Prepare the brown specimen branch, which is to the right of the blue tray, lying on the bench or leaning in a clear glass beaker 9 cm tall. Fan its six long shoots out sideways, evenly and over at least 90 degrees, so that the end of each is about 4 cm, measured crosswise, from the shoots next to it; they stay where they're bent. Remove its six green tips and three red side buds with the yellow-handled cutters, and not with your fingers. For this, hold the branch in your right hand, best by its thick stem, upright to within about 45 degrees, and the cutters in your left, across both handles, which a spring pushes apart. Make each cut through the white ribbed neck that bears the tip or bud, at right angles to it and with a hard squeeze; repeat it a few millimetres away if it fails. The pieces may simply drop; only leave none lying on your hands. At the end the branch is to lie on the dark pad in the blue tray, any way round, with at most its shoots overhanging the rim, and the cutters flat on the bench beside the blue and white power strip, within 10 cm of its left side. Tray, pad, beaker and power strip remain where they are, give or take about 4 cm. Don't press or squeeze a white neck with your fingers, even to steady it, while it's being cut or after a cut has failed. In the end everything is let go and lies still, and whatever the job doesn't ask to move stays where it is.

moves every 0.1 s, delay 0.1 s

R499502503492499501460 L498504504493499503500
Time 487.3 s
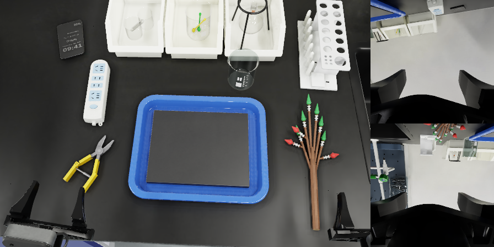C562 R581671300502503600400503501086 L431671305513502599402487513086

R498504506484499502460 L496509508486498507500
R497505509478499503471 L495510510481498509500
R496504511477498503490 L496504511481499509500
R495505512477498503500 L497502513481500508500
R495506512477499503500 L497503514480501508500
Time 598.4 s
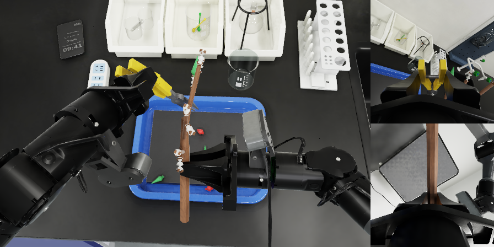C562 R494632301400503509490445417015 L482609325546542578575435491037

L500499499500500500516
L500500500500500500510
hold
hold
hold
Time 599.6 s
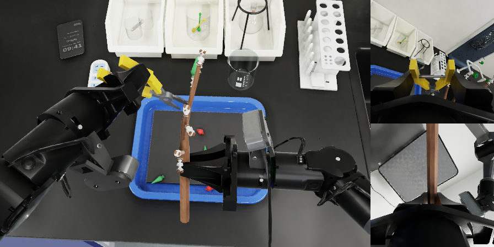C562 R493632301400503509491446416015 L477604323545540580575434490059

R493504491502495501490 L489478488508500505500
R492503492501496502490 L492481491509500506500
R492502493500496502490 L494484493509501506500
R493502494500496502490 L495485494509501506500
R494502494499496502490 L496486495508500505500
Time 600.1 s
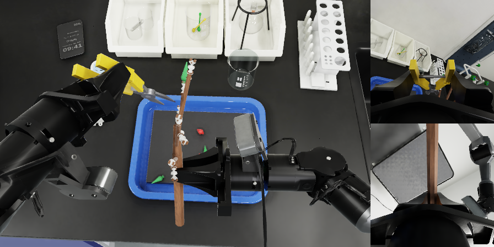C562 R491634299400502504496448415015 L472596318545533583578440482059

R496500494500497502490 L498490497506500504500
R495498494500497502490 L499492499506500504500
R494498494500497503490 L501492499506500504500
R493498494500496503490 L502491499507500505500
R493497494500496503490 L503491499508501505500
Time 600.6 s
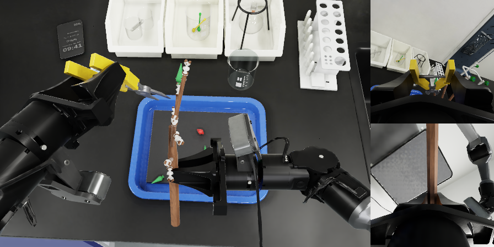C562 R489635300400500502498448415015 L472592316545527585580445476059

R495496494500496503490 L502492500507500504500
R497496493500497503490 L502494501506500503500
R498496493500497502490 L502497502504500503500
R499496493 L502500502
R500496493 L503501502
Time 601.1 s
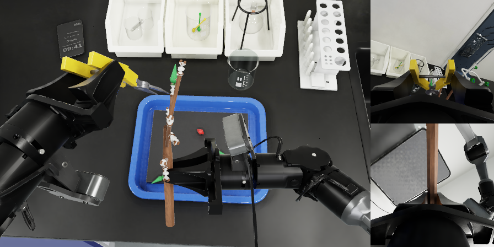C562 R487635300400498501500447415015 L472589316545522586581448472059

R500496493 L503501503
R500497494 L502501503
R500498495 L502502503
R500498497 L502502503
R500499498 L502502502
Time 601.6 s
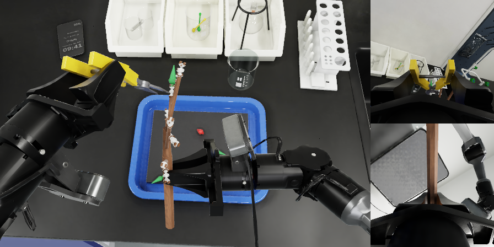C562 R487635299400497499502447415015 L472589316545522587581449471059

R501499499 L501501501
L502501501
L502501501
hold
hold
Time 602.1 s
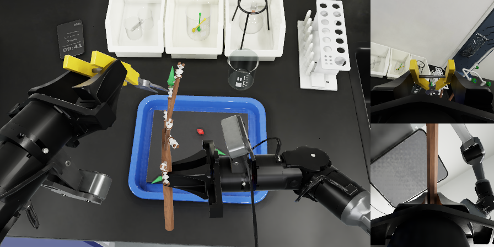C562 R487634298400497498503447415015 L473589316544522587582450471059

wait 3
R500499499 L502501502
R500498498501500501490 L504503505
R500497499 L507506506
R500497500 L509508506499500501500
R500497501 L509508506
R500497501 L506506505
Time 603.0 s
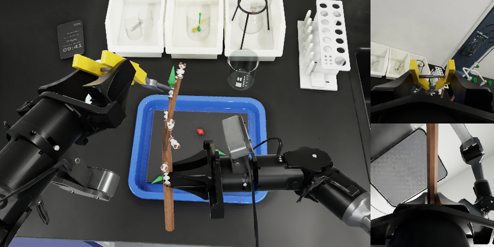C562 R487634297400497498503448415015 L475591318545523587582451470059

R500497501500501501490 L504505504
R500497501 L504505504
R500496501 L505505504
R500497502 L505505503
R499498502 L503503502
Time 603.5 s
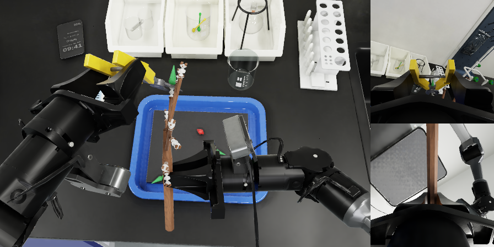C562 R487633297400496498504448415015 L478593319544523587582451471059

R499499502
R499499502 L499500500500500500461
R499499502 L499500500500500500461
R500499502 L499500500500500500475
R500500502 L499500500500500500484
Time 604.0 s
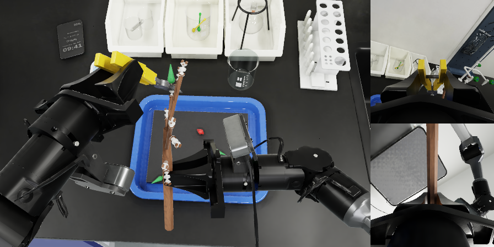C562 R487632297400496498504448415015 L479594320544523587583452471037

L499500500500500500484
L499500500500500500484
hold
hold
hold
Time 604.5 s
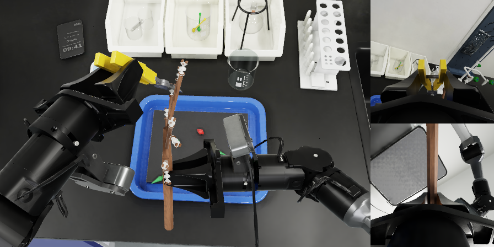C562 R487632298400496499503448415015 L479593320544523587583452471037

hold
L500502500
L500503500
L500504500
L499504501
L499503501
L499503500
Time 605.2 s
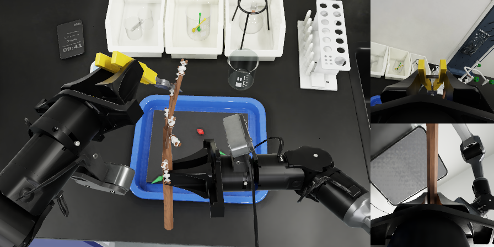C562 R487632298400496499503447415015 L479594320544523587583452470037

L499502500
L499502500
L499502500
hold
hold
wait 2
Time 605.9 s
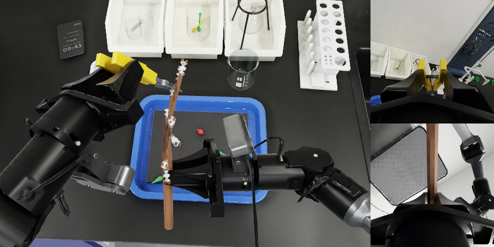C562 R487632298400496499503447415015 L479594320544523587583452470037

L499500499500500500516
L499500499500500500516
L499500500500500500510
L499498500
L499497500
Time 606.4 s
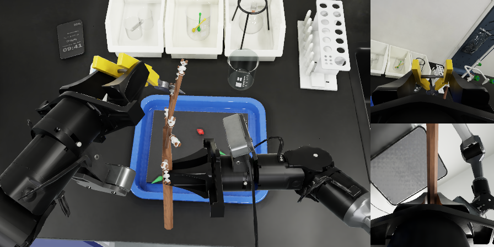C562 R487632298400496499503448415015 L479595320545524586583452471053

L499497500
L499498500
R500502499 L494494498501499499505
R499503498 L490491495501499499505
R499505497500499500490 L485486492
R498507497500498499490 L481482489501499498500
R499507496 L486486491
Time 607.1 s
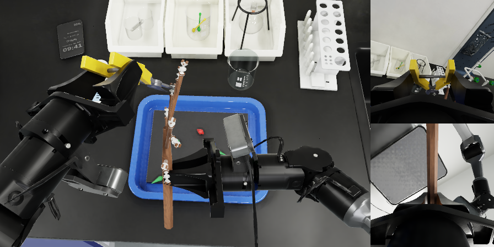C562 R487632298400496499503449414015 L475593319544523587582451471059

R500506497 L492490494
R502507502505505499490 L489486496499496499500
R503509508510511498490 L483480497498492497500
R504510513514516497490 L475488506496487492500
R505509515516517497490 L472501516494485488500
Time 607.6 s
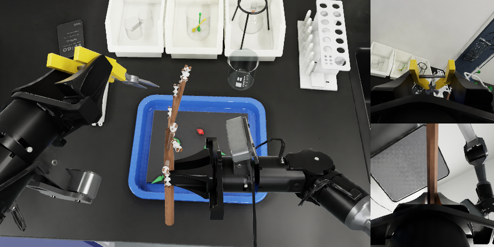C562 R488634299400497505497455411015 L468586316540522589581447477059

R506509515517517495490 L474512523493484486500
R506510514517517494490 L475516524492485484500
R505511513517516492490 L478517523493486483500
R505512513517515491490 L479517523494487482500
R505513513517514489490 L479518523494487481500
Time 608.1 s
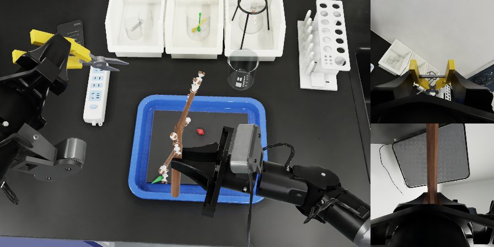C562 R491637307404500529472478407015 L454590324521526594572430503059

R505513512518513487490 L479519522495488481500
R505514511517512485490 L479520522495488480500
R505514510517510484490 L480521523495488480500
R504515510516509482490 L481523523495488479500
R503514509516508481490 L483526524495489479500
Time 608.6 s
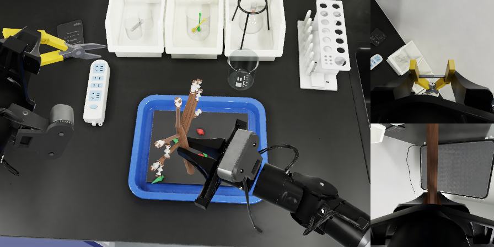C562 R494643314414511549451503413015 L442598332508531595549416524059

R503513509516507480490 L485529525495489478500
R502511509516505480490 L486529526495489478500
R500511509515503479490 L486529525495490478500
R499512510514502477490 L485530524496490477500
R498515511512501476490 L486531523496490477500
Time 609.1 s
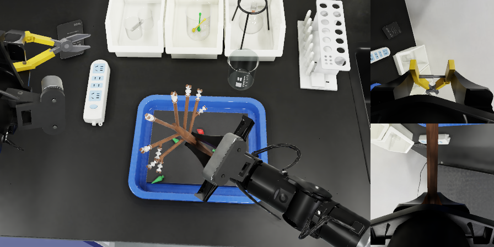C562 R497650320426526562445530422015 L433610340499539592519410539059

R498515511512500475490 L487532523497489476500
R498515511511498474490 L488532523497489476500
R499515511511497473490 L489533522497489476500
R499516510509495473490 L490533521497490476500
R499516511508495474490 L490533521498490476500
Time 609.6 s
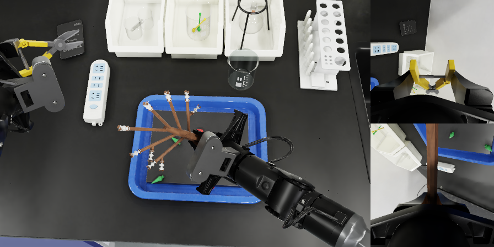C562 R499660326441546566456550426015 L425624348494548588486413547059

R499515512507493474490 L490533520498489475500
R499515514506493474490 L491534520498488475500
R499516514505491474490 L492535519498488475500
R501516516504490474490 L493535519499488475500
R503517517502489475490 L493535518499487475500
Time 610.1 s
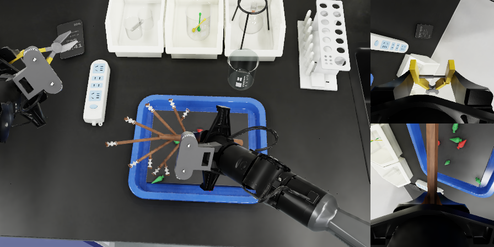C562 R498671329455566560480558421015 L419640355493557582454425548059

R505517518501489475490 L493535517499487476500
R506518518500488477490 L494535516499487476500
R507518518499487477490 L495535516499486476500
R508509514501490484490 L498522512501490482500
R508510514500490485490 L499521512501490483500
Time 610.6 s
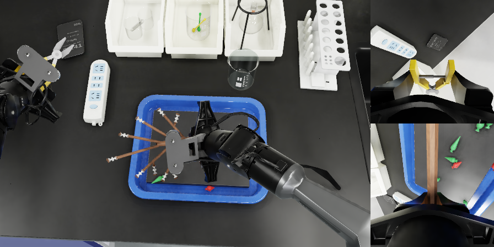C562 R498682334468583546509551414015 L415658361494565576428445542059

R509512516498489484490 L498524513500489481500
R509508514500490486490 L499519510501490484500
R511511513498488486490 L499523510500489483500
R511514514496487486490 L498526511500487482500
R511509512498489488490 L499519509501489484500
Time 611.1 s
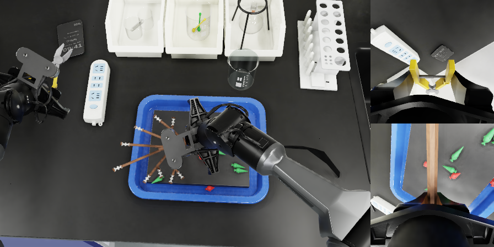C562 R498690337474591533526540412015 L413670365495570571415460534059

R512510510497489488490 L499522509500488484500
R512511509497489488490 L499524511500487483500
R512507508498491490490 L500519509501488485500
R513509504498494491490 L500521510501487484500
R513509502499497491490 L499524511500486484500
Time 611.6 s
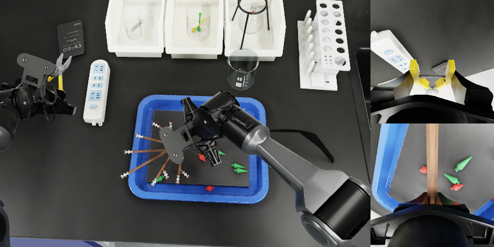C562 R497699341478596520541528413015 L411683368497575566405477522059

R513505502500498492490 L499520509500488485500
R513506501500498491490 L499522509500487485500
R514506501500498491490 L500519511501486485500
R514505501500498491490 L500516512502486486500
R514499501501498492490 L501513509503490490500
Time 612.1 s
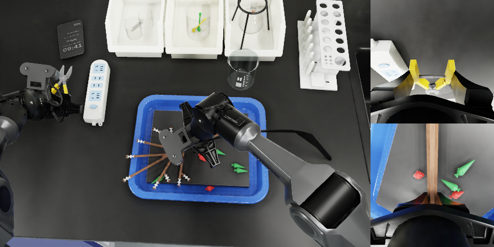C562 R497705341482597515543521412015 L410699370499580559401493507059

R514498501501498493490 L501508507504493494500
R514498500502498493490 L501505505505496496500
R514498501502498493490 L502500502504497496500
R514498501502498493490 L503499501503497496500
R514498501502498493490 L502498501503498497500
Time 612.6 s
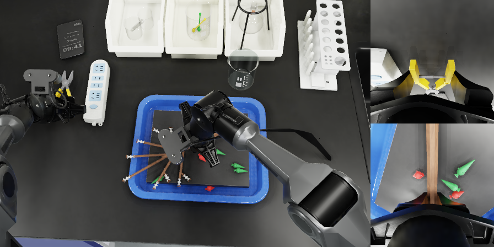C562 R497705341483598514543520412015 L410706372499580559400498501059

R513498500502499494490 L502498501503498497500
R510497500502499496490 L502498500503498497500
R506496499 L501498500503497497500
R502494499 L501498500503497498500
R501494499 L501497500503498498500
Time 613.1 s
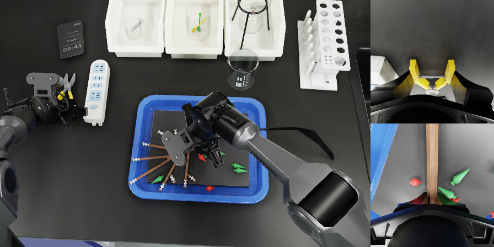C562 R501707341488598514545518413015 L410710372499580559400498501059

R500495500 L502493500503498498500
R499497499 L502493499503498497500
L503493499502498497500
L503493499502498497500
L502493498502498497500
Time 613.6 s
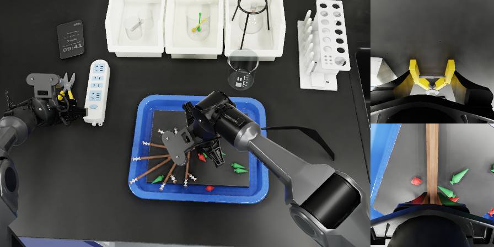C562 R501705341488598515545519413015 L410710373499579561400498501059

L502494498502498498500
L501494499
L500494501
L500494502
L500495502
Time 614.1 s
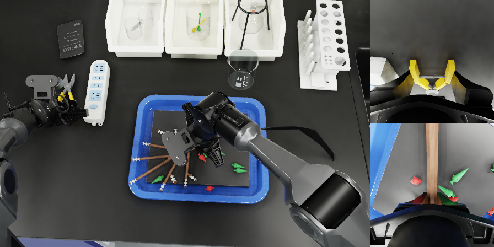C562 R501705341488598515546519413015 L410710372500579561400500499059

L500497502
L500498501
hold
hold
hold
hold
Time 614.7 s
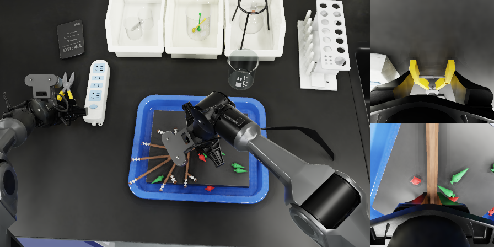C562 R501705341488598515546519413015 L410709372499579562400500499059

L499503501
L499506500
L500508500
L501511499
L501514498
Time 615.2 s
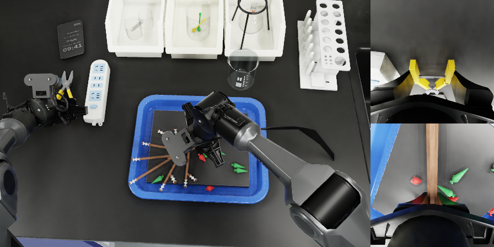C562 R501705341488598515546519413015 L410709373499578563400500498059

L501516498
L501516498
L501516498
L501515496497501500500
L500500500500500500500
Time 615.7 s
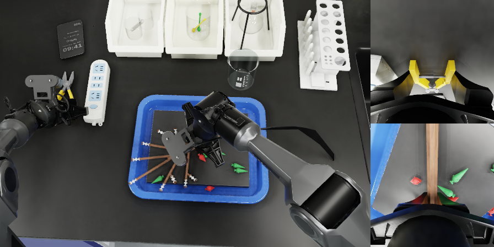C562 R501705341488598515546519413015 L410710374498576565400500498059

L500500500
hold
hold
R500500500500500500517 L500502500500501500515
R500500501500500500517 L501502499500501500515
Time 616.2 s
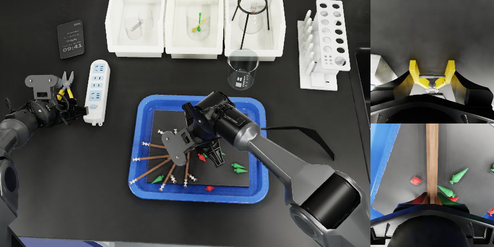C562 R501705341488598515546519413016 L410710374498576565400500497063

R500500501500500500512 L501502499499501500506
L501502499
L500502499
L501502499
R502491501501500500500 L501492499
